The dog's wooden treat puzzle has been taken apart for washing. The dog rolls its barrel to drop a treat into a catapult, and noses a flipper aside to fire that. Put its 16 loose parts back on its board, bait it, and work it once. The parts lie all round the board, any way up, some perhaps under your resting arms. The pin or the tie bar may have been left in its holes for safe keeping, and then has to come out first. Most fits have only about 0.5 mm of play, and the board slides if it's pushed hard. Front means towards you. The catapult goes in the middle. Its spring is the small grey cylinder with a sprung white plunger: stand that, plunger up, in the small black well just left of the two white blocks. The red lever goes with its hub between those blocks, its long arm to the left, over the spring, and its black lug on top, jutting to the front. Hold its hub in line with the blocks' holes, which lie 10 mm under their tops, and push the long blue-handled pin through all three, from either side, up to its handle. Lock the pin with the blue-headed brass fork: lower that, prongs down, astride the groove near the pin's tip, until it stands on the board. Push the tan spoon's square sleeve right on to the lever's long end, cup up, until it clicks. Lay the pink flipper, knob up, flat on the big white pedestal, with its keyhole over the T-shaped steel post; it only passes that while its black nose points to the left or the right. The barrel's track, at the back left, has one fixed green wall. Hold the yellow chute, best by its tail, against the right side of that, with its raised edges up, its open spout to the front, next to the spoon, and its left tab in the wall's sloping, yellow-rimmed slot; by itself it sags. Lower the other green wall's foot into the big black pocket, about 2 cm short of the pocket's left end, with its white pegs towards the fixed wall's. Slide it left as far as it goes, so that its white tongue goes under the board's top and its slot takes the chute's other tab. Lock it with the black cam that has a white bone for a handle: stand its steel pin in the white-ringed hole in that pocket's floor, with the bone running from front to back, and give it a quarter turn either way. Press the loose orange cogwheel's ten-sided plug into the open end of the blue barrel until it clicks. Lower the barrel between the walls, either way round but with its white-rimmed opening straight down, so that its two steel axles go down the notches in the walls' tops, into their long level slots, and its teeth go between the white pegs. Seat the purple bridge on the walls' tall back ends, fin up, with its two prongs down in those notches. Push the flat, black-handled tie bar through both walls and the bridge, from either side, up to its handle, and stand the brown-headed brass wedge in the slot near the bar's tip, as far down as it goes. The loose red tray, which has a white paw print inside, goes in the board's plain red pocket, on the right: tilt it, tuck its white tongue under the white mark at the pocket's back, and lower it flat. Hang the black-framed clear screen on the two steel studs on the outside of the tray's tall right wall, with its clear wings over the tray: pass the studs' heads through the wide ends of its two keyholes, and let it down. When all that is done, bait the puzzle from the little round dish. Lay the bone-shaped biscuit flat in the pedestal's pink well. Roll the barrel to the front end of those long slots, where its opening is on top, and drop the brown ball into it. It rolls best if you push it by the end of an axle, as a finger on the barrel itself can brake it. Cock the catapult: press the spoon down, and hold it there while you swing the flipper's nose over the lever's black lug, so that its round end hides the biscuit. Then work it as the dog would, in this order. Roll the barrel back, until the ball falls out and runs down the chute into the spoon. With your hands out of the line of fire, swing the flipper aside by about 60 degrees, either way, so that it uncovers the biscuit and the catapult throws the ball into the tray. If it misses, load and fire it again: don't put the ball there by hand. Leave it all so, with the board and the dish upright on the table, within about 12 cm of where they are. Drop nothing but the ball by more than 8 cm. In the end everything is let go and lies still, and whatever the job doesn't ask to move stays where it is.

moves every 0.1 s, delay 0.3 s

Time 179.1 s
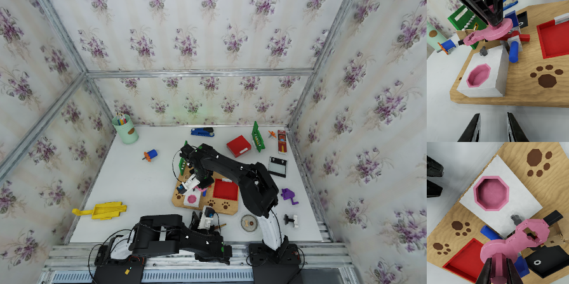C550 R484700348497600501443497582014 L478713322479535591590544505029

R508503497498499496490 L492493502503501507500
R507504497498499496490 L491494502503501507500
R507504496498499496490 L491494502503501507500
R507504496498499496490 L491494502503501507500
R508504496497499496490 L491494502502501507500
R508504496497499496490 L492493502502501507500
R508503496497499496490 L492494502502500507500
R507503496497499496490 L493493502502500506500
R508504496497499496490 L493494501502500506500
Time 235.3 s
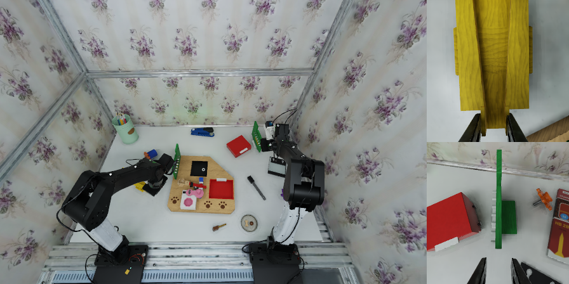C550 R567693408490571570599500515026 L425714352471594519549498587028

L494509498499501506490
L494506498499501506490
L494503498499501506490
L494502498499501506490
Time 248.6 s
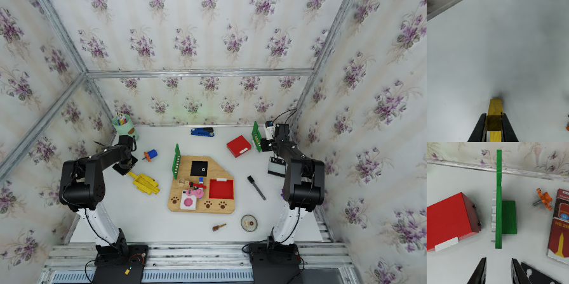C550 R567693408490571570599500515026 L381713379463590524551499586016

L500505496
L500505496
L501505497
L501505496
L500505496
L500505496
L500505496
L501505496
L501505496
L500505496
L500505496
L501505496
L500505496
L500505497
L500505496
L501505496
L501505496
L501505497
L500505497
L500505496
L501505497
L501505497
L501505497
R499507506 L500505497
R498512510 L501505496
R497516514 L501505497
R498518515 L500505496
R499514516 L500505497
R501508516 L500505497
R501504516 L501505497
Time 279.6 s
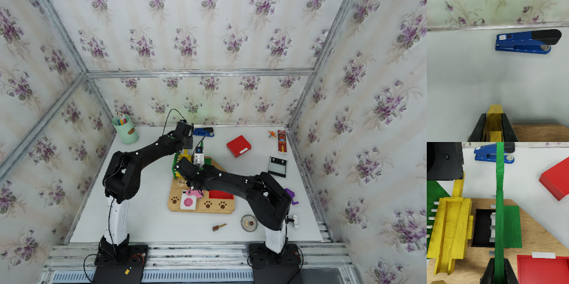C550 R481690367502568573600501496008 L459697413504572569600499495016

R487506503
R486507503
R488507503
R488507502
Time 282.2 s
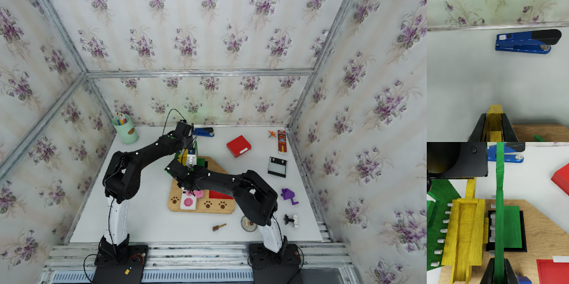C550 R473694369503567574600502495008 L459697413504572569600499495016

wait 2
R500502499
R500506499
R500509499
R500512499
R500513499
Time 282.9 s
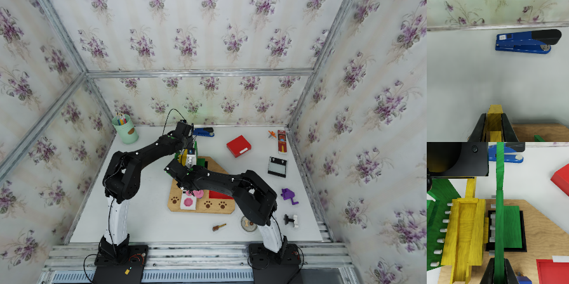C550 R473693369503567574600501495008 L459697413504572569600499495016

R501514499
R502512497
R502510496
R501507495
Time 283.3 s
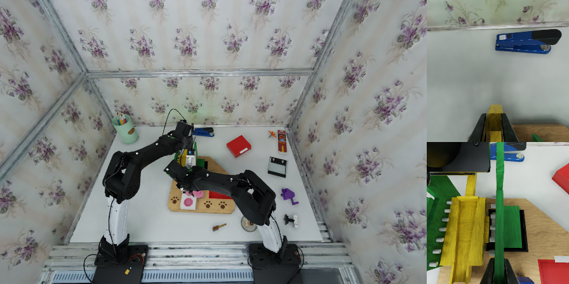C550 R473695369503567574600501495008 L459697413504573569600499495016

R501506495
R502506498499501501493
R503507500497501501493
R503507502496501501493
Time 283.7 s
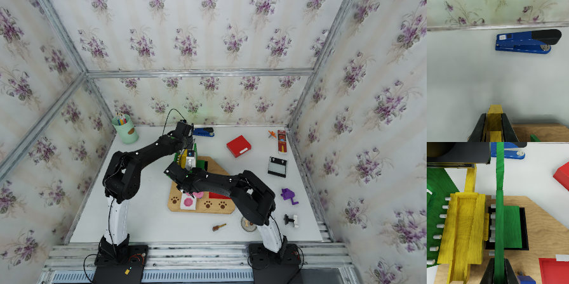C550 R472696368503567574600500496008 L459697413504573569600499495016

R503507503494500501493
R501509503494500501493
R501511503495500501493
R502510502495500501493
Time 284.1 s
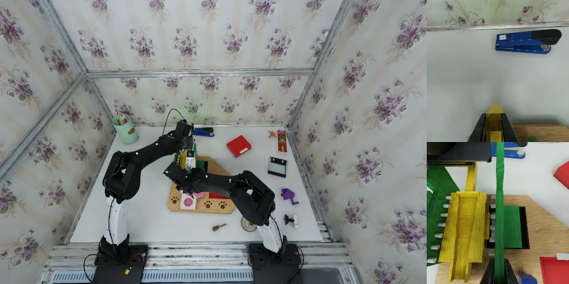C550 R472696368503567574600500496008 L459697413504573569600499495016

R501508500496499501493
R501506501496499501493
R501505501497500501493
R501505500497500502493
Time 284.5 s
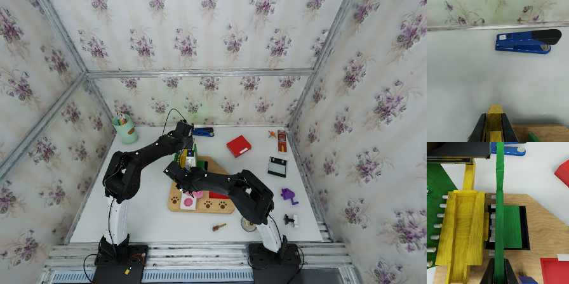C550 R472698368504569573600500495008 L459697413504573569600499495016

R501505500497500502493
R500505500497499502493
R500504500497499502493
R501504500497499502493
R501505500497500502493
R500505500497500502493
R501505500497500502493
R501504500497499502493
R500505500497499502493
R500505500497499502493
R500504500497500502493
R501505500497500502493
R500505500497499502493
R500504500497499502493
R500505500497499502493
R500505500497500502493
R501505500497500502493
R501504500497500502493
R500505500497499502493
R500505500497499502493
R501505502495500502493
R503506505494500502493
R502506505494500502493
R502506503495500502493
R502506503496500501493
R502505502497500501493
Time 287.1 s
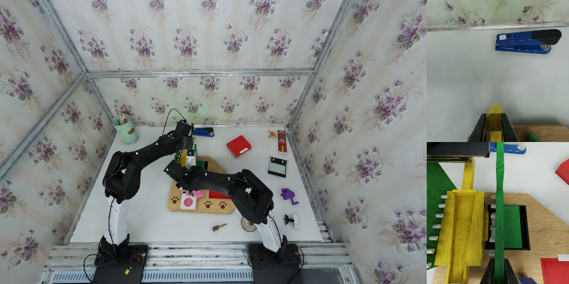C550 R473698369503570571600500495008 L459696413504573569600499495016

R501505502497500501493
R501504502497500502493
R501504502498500502493
R502504502
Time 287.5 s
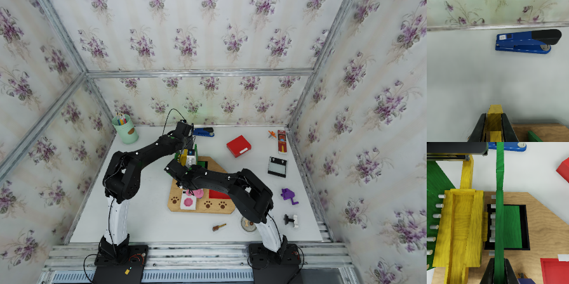C550 R473699369504571570600500495008 L459696413504573569600499495016

R501504502
R502504502
R502504502498500502493
R502504502498500502493
R501504502498500502493
R502504502498500502493
R501504502
R501504502
R502504502
R501504502
R501504501
R501504502
R501504502
R501504502
R501504502
R501504501
R501504501
R501504501
R501504501
R501498502500501502514
R501493502502501501507
R500488496501501501505
R498484487
R498480480
R499475476
R505464475500499501500
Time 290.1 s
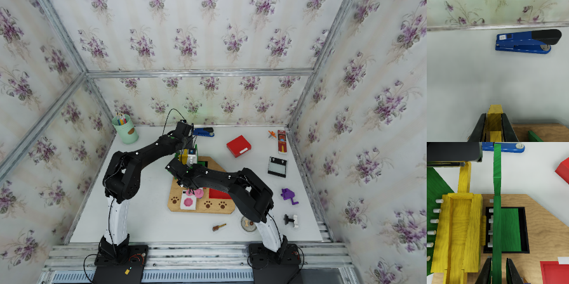C550 R474698371504571570600501493015 L459696413504573569600499495016

R514455477
R525458483495499507500
R532468486489497512500
R529492492484494516500
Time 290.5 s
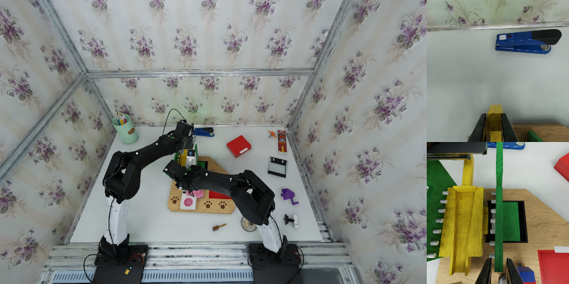C550 R474693365503572570600502494015 L459696413504573569600499495016

R521509498482492519500
R504520500484487521500
R491521502486484524500
R485515505491483527500
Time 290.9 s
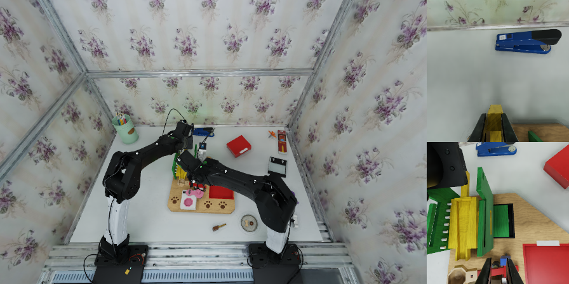C550 R485685366492577563598517491015 L459696413504573569600499495016

R482507509495482529500
R481504511499481530500
R481502514501480530500
R482506515504479530500
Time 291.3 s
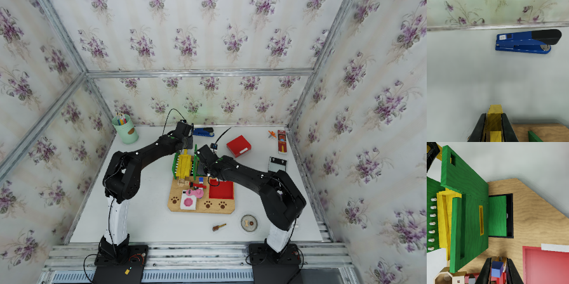C550 R488696370471582550593537494015 L459696413504573569600499495016

R483512516506479529500
R483523513506480523500
R481525511507482519500
R476520509507485515500
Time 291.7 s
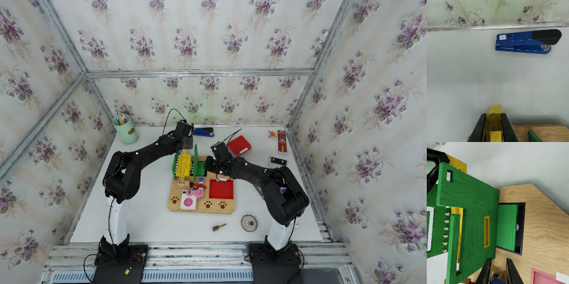C550 R489701377445570546580560504015 L459696413504573569600499495016

R474518507507488511500
R472513506506490508500
R470508507505492506500
R475498506505494505500
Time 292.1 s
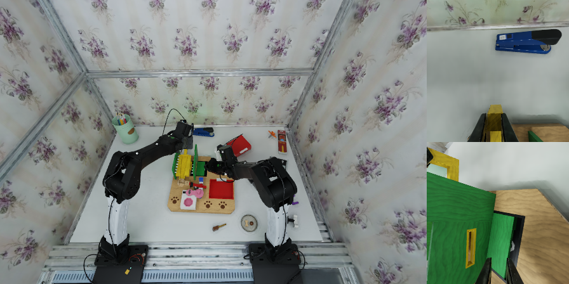C550 R486712382432561541570570512015 L459696413504573569600499495016

R481496500504495503500
R485495495503495503500
R486495495502495502500
R487496494502496502500
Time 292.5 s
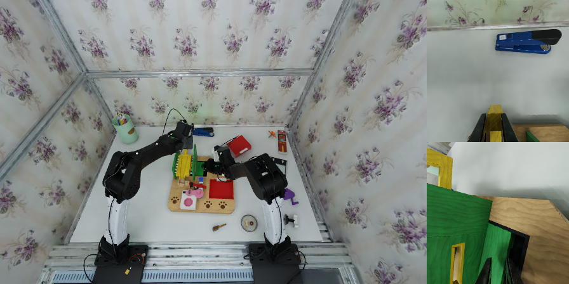C550 R483716385429558541568572516014 L459696413504573569600499495016

R488497494501496502500
R488497494501496502500
R489498493500496501500
R489498493500496501500
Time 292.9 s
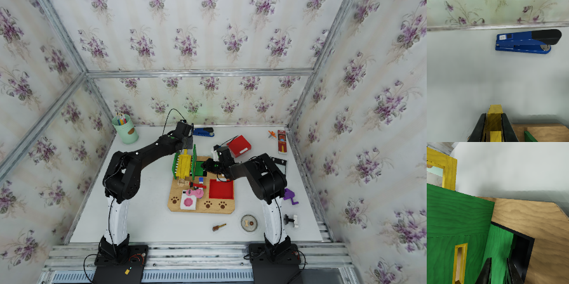C550 R482715386429557542567572517014 L459696413504573569600499495016

R489499493500496501500
R489499493500496501500
R489499493500496501500
R489499493500496501500
R489499493500496501500
R490499494500496501500
R493499495500497501500
R498500499
hold
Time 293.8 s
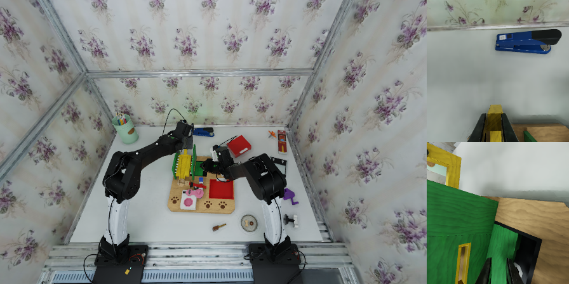C550 R480714385428556540566572519014 L459696413504573569600499495016

hold
R500501500500499500486
R500501500500499500486
R500500501
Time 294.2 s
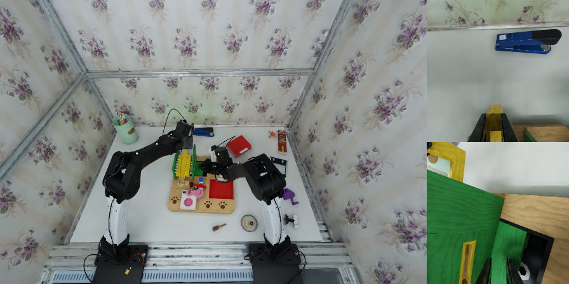C550 R480714384427556540566573519014 L459696413504573569600499495016

hold
hold
hold
R502501500
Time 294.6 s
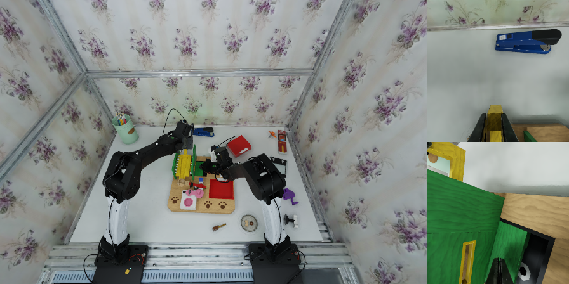C550 R479714384427555539566573519000 L459696413504573569600499495016

R502501500
R501502499
R501502499
hold
R501502500
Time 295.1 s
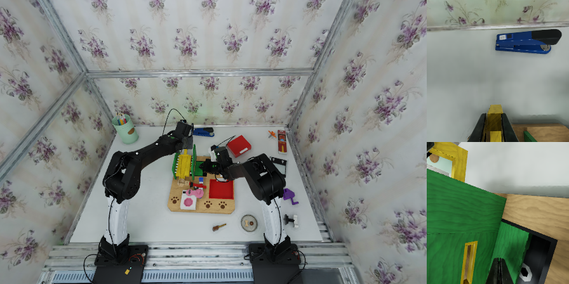C550 R479714384426555539565573520000 L459696413504573569600499495016

R501501500
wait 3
R494500499
R487499499500499501500
R483499499
R481500497
R487500498
R491500500
R493500502
R491500502500502500500
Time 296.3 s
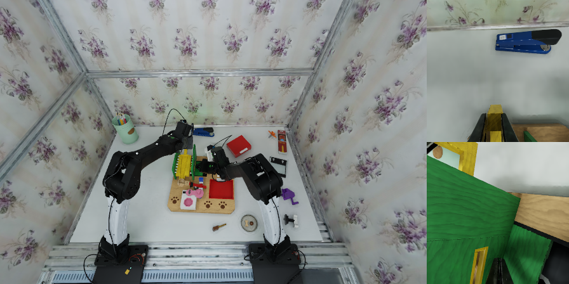C550 R473713383424554537564573523000 L459696413504573569600499495016

R490501501
R492501501
R492501501
R489499500
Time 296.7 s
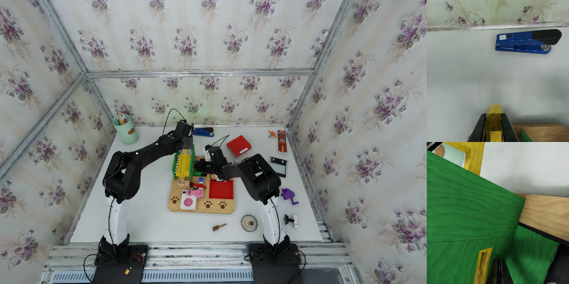C550 R471713384424554537564573523000 L459696413504573569600499495016

R489499499
R489498498
R490498498
R490498498
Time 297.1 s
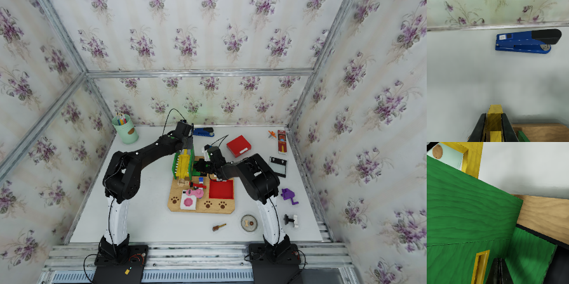C550 R471714385426555538565573522000 L459697413504573569600500495016

R490497497
R490497497
R490497497
R490497497
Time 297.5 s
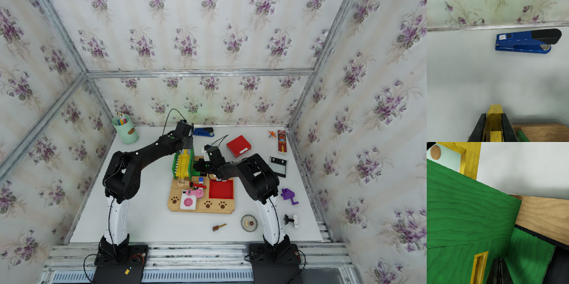C550 R471714385426555539565573521000 L459697413504573569600500495016

R490497497
R490497497
R490497497
R490497497
R491497497
R491497497 L500503498499500500514
R491497497 L500505496498501501513
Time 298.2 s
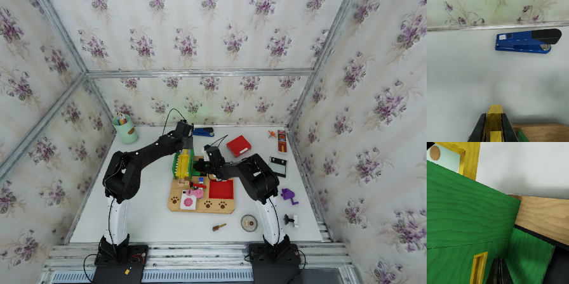C550 R470714385427555539566573520000 L459697413504573569600500495016

R491496497 L500508494497502502511
R492497497 L498512491495503504500
R493497497 L498513490494503504500
R493497497 L497512491495502504500
R492497497 L497511492495502503500
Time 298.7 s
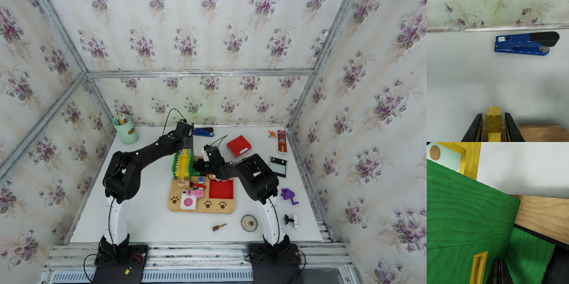C550 R470714385427555539566573520000 L460696414504572569600499495025

R492497497 L497511492495502503500
R492497497 L497511492495502503500
R492497497 L497511492495502503500
R492497497 L497511492495502503500
R492497497 L498511492495502503500
R493497497 L498511492495502503500
R493497497 L498511492495502503500
R492497497 L497511492495502503500
R492497497 L497511492495502503500
R493497497 L497511492495502503500
R493497497 L498511492495502503500
R492497497 L498511492495502503500
R492497497 L498510492495502503500
R493497497 L497510492495502503500
R493497497 L498510492495502503500
R493497497 L498510492495502503500
R492497497 L498510492495502503500
R493497497 L497510492495502503500
R493497497 L497511492495502503500
R492497497 L498510492495502503500
R493497497 L498510492495502503500
R492497497 L498510492495502503500
R493497497 L497510492495502503500
R493497497 L497510492495502503500
R492497497 L497510492495502503500
R492497497 L499498493498501502500
R493497497 L500485494500500500500
R492497497 L499475490
R492496497 L497466486
R493497497 L495449484499500502537
R495496499 L495431485499501503537
R498496501 L483433493494507512536
R500497503 L470437501491512521536
R513497502 L459454507489514523524
R524497501499502499500 L445497498480513528500
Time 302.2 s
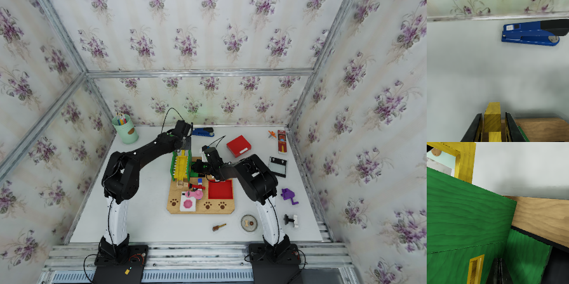C550 R467714383425555538565573522000 L456693409498580560600506495038

R532493498499502499540 L437536488471513531500
R537489495500502499540 L439544482467515531500
R546481496499505498540 L438535479466518528500
R556491494495508495533 L435524479467520526500
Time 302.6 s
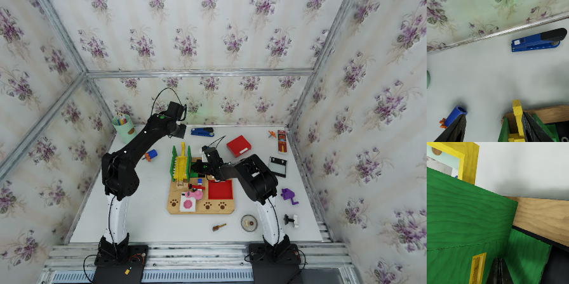C550 R469715382425555536564574522014 L445681413490584554595525479061

R563489495492512495525 L433525475466521522500
R568483498491515494510 L433531470464522520500
R580490497487522492500 L447536475471517515500
R585492495484526491500 L462538483479513510500
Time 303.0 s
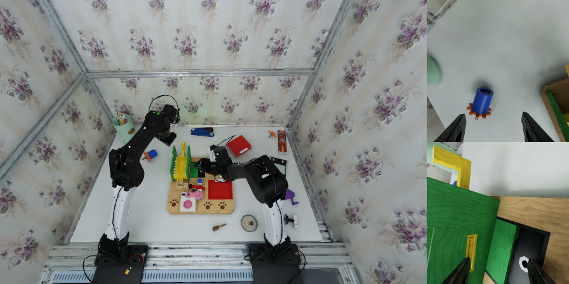C550 R481708382427555540565574517071 L426693409474593527580536452061

R592494487480531490500 L479524492489508506500
R597495482478535490500 L490512498496504503500
R601499471475538490500 L496503503
R601503462474539490500 L496500504
